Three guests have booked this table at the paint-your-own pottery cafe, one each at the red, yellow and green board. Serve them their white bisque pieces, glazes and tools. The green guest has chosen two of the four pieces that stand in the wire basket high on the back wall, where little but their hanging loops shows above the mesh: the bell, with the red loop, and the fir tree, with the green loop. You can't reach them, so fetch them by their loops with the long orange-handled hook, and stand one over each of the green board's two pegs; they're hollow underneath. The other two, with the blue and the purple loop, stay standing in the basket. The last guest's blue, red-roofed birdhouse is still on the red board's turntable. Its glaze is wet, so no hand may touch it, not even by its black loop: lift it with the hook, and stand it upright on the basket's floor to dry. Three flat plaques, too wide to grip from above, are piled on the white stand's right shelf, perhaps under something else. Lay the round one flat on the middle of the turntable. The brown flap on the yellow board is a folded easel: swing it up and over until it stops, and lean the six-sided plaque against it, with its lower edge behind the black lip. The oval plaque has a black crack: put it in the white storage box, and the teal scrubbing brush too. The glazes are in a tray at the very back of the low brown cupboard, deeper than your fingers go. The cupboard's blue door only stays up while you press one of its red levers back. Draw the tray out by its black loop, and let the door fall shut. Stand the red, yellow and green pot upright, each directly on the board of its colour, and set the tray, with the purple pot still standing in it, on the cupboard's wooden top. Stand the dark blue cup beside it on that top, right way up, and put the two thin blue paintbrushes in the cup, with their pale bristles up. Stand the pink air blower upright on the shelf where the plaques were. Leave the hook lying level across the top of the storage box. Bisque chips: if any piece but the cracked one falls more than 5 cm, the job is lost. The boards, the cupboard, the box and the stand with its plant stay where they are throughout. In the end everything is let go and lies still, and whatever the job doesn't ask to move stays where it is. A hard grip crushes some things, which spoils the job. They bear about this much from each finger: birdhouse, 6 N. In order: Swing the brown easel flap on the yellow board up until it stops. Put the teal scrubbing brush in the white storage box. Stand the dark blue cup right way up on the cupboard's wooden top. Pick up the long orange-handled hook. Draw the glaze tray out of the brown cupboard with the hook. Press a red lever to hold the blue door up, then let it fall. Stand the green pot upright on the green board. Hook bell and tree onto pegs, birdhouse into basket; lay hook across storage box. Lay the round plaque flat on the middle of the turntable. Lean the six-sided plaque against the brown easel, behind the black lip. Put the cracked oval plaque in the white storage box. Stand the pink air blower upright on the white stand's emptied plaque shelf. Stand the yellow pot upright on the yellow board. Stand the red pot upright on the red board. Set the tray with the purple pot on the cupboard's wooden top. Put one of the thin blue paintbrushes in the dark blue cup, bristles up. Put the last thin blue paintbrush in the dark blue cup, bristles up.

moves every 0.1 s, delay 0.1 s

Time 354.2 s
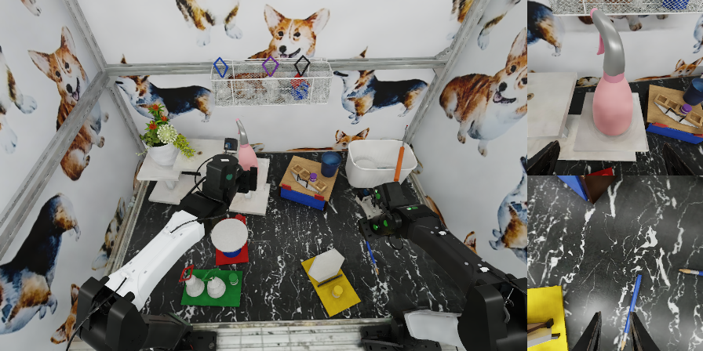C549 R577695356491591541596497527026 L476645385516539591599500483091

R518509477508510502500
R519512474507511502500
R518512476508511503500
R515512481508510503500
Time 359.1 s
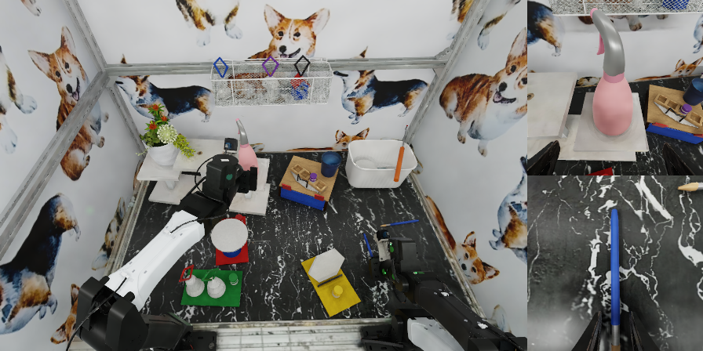C549 R587720341498582557600500504026 L476645385516539591599500483091

R500504497
R500503497
R500503497498500500474
R500503497498500500474
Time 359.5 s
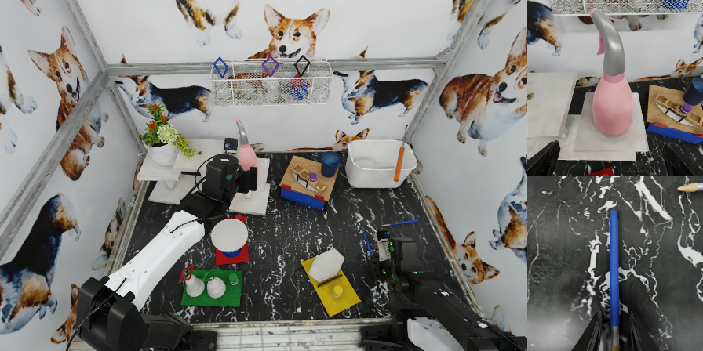C549 R587720341497582557600500505018 L476645385516539591599500483091

R500503496498500500490
R500502497498500500494
R500503497498500500494
R500503497498500500494
R500498494497500500494
R500494491495500500494
R500487492495500500494
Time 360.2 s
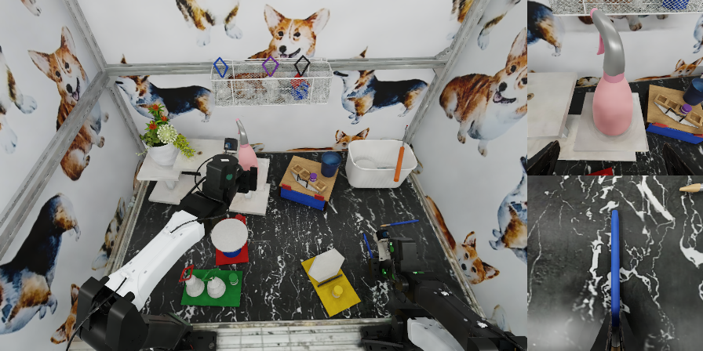C549 R587720341497583556600500505007 L476645385516539591599500483091

R500479496497500500494
R500479500
R500479507503500500494
R500482511505500500494
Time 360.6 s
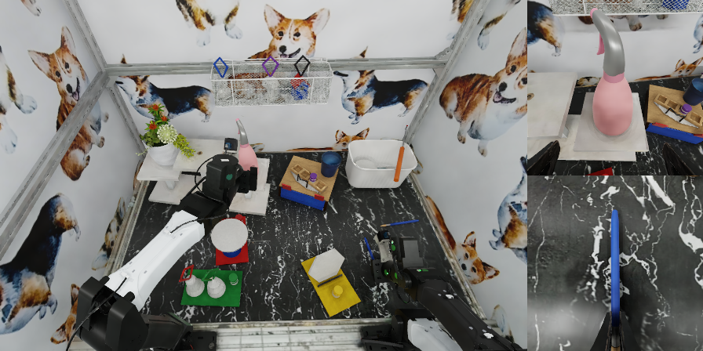C549 R587718336497587549600500505007 L476645385516539591599500483091

R500483513507500500494
R500482514508500500494
R500482515508500500494
R500483515508500500494
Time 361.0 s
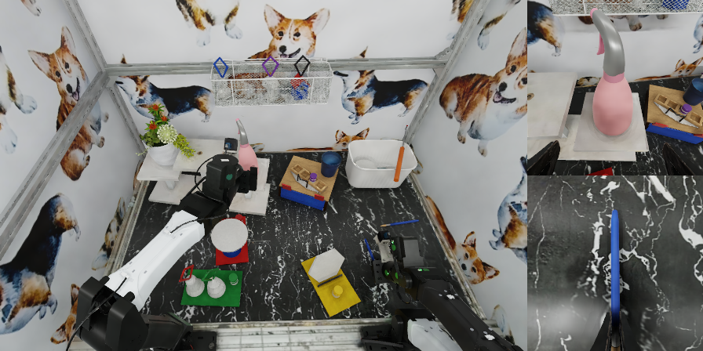C549 R587718336497587549600500505007 L476645385516539591599500483091

R500483516508500500494
R500484515507500500494
R500487512506500500494
R500492508504500500494
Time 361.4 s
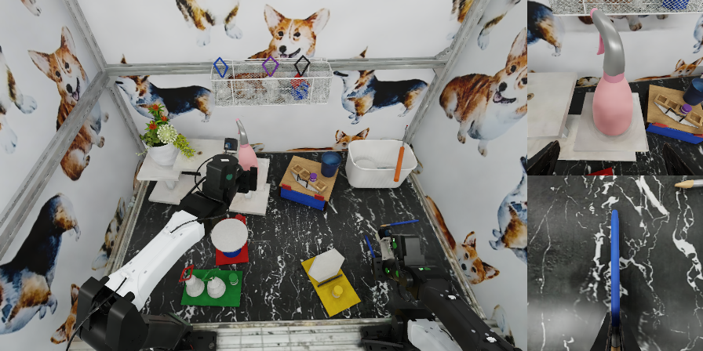C549 R587714339497585553600500505007 L476645385516539591599500483091

R500497504
hold
hold
hold
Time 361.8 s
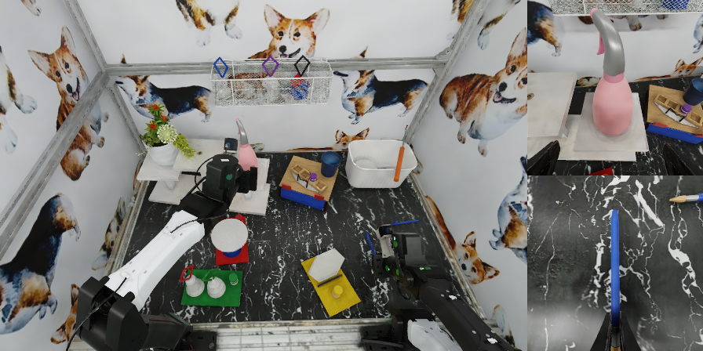C549 R587713340497584554600500505007 L476645385516539591599500483091

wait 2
R500499501498497496494
R501497503497494492494
R502486512496489487494
R501479518495486484494
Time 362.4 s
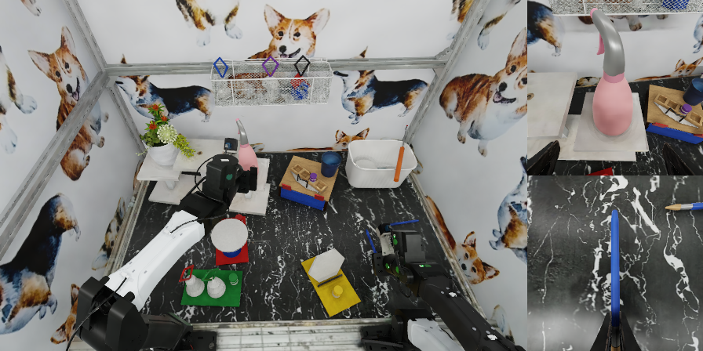C549 R588712342499584554600496508007 L476645385516539591599500483091

R501473524495483481494
R501471526495482480494
R501473524494481479494
R501474524493481478494
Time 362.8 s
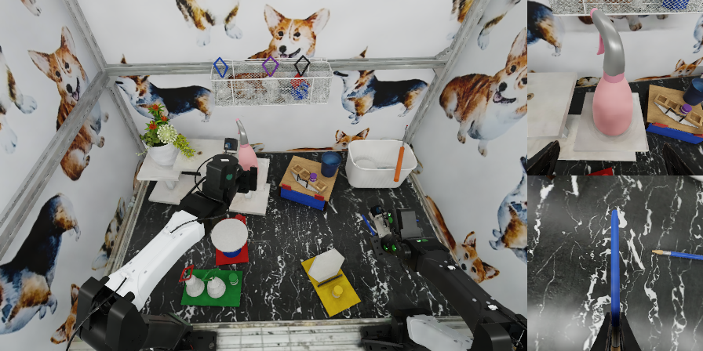C549 R588699354506584554594477525007 L476645385516539591599500483091

R500474523493481477494
R499474524493481477494
R499475523493482477494
R499475524492482477494
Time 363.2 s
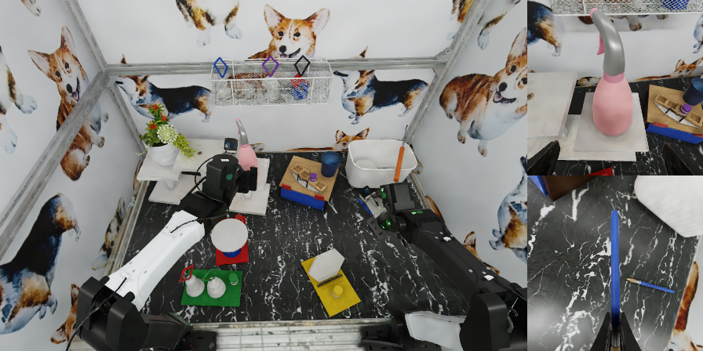C549 R588689365513582555583461540007 L476645385516539591599500483091

R498476524492482477494
R497476524492482477494
R496477524492482476494
R495478524492482476494
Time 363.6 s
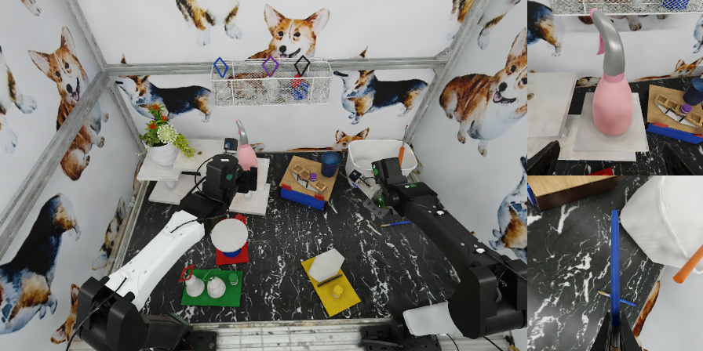C549 R587677377520580557565445553007 L476645385516539591599500483091

R493479525492482476494
R492480525492482476494
R491482526492482475494
R490483526492483475494
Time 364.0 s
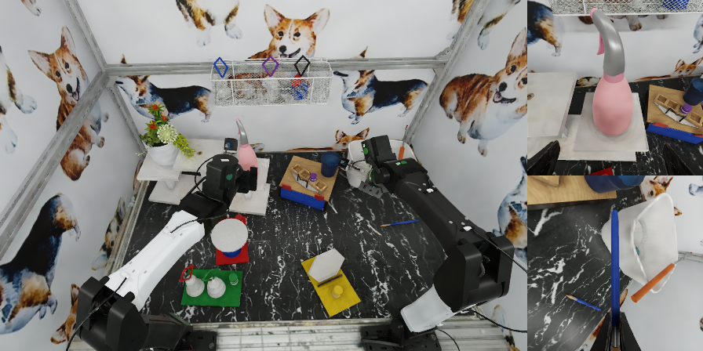C549 R584666390526575560541435563007 L476645385516539591599500483091

R488486526491483475494
R487488527491484475494
R486493526490484474494
R485497526490485474494
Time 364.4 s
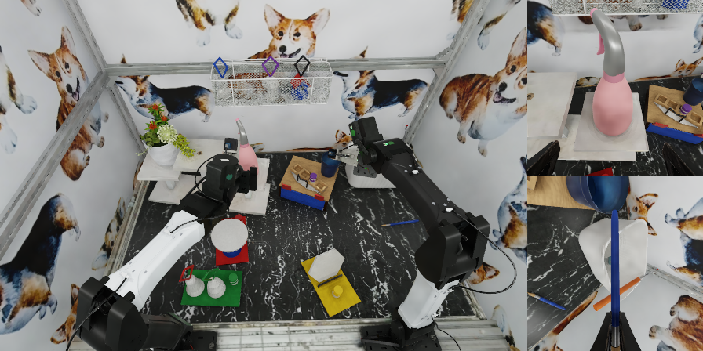C549 R579658402532570564515429569007 L476645385516539591599500483091

R484504524489485474494
R483508524488485474494
R484515522487486474494
R484520522487487474494
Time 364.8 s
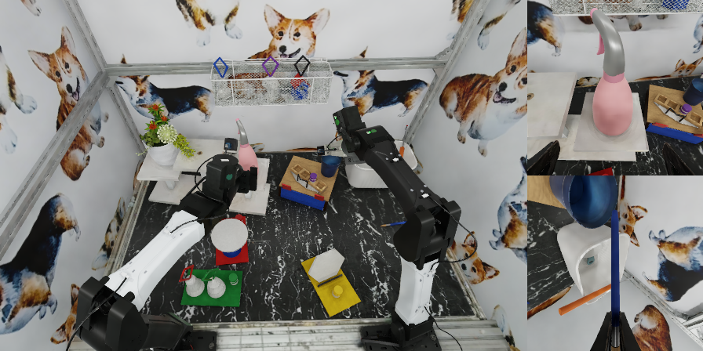C549 R574655413537565566489432573007 L476645385516539591599500483091

R485530518485488475494
R484537516485488475494
R486540512486490478494
R488538509487492482494
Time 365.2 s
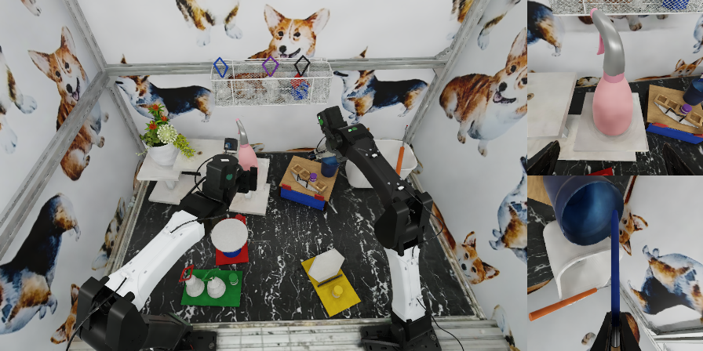C549 R569661421542563565466444576007 L476645385516539591599500483091

R491526506492495487494
R494521504495497491494
R496520500496498494494
R495523500496499495494
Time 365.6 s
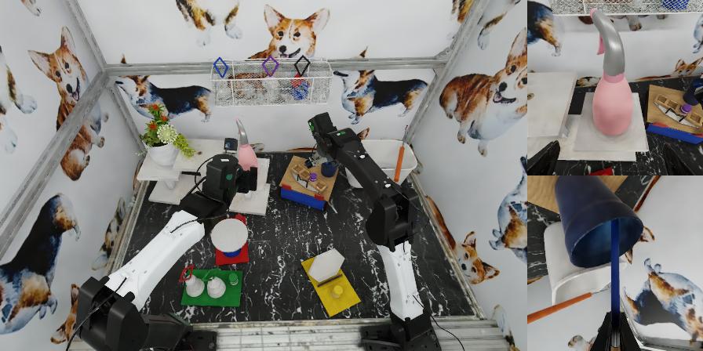C549 R566668424545562564457453577007 L476645385516539591599500483091

R496527497495499496494
R497526495496499496494
R497524494496499496494
R498517493496499497494
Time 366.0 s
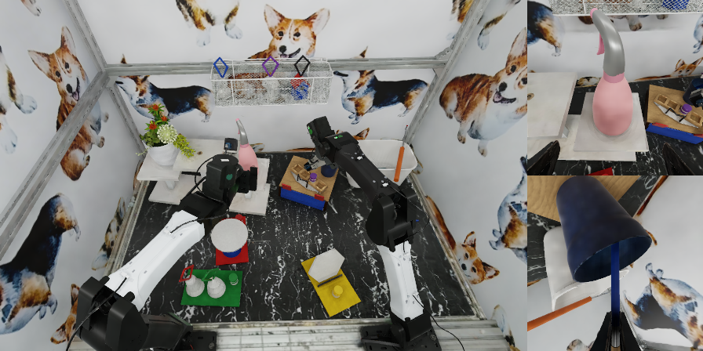C549 R566675424546563562455456578007 L476645385516539591599500483091

R497507494
R497506494
R498506492498500497494
R498502492498500498494
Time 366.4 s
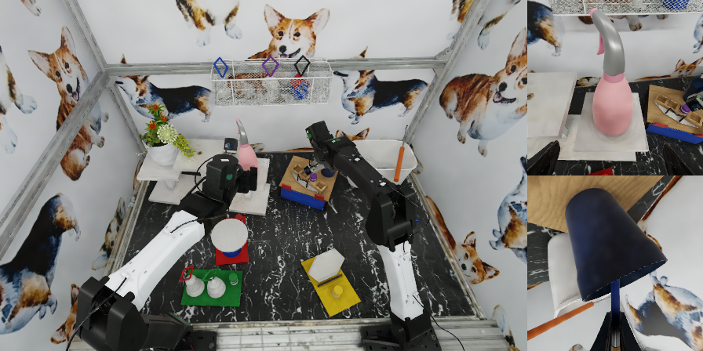C549 R566677425546563562455456578007 L476645385516539591599500483091

R498500492
R498500492498500498494
R500500493498500498522
R503500493498501499522
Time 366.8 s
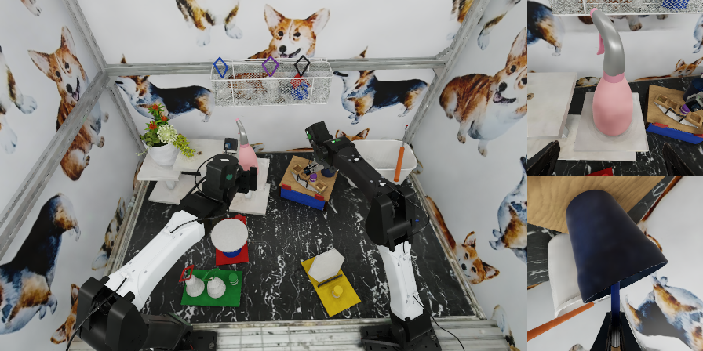C549 R566677424547563562455456578011 L476645385516539591599500483091

R504500494498501499516
R504499495
R504499495
R504499495
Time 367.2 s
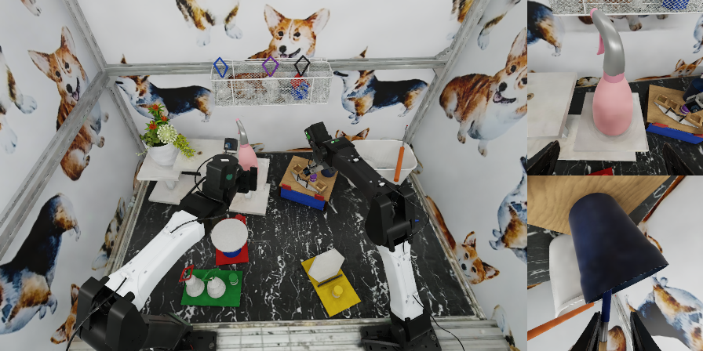C549 R566677424547563562455457578028 L476645385516539591599500483091

R504499495
R504498495
R504498496
R503497497
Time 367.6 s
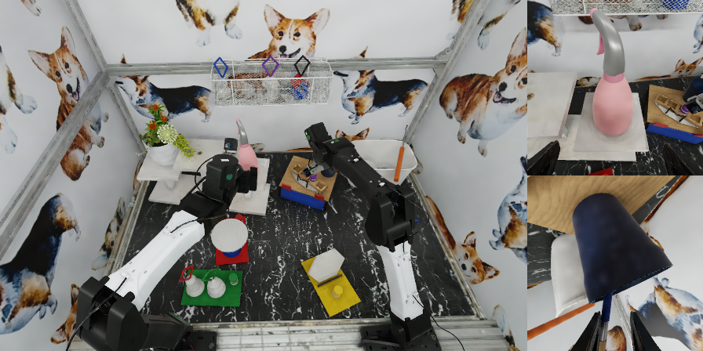C549 R566678424547563561454458579028 L476645385516539591599500483091

R502498498
R501499499
hold
hold
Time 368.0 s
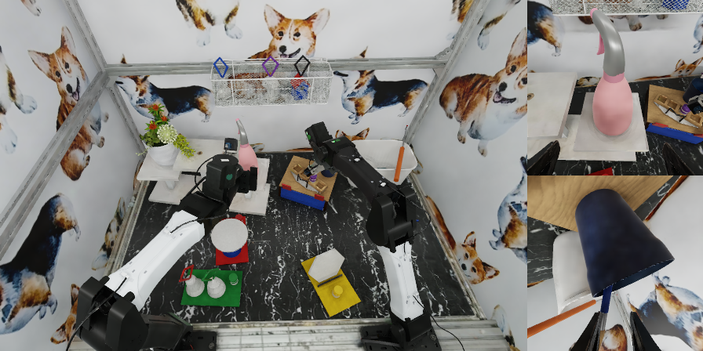C549 R566677423547563561455458579028 L476645385516539591599500483091

hold
R497496493499501499500
R494490485
R487485477498500501508
R478479472498499505508
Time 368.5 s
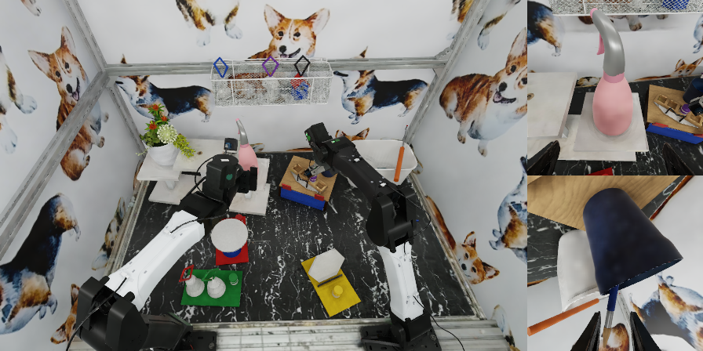C549 R566676421549564559456460580029 L476645385516539591599500483091

R489488467495500507500
R505499464492502508500
R515508465490503507500
R522518468489504507500
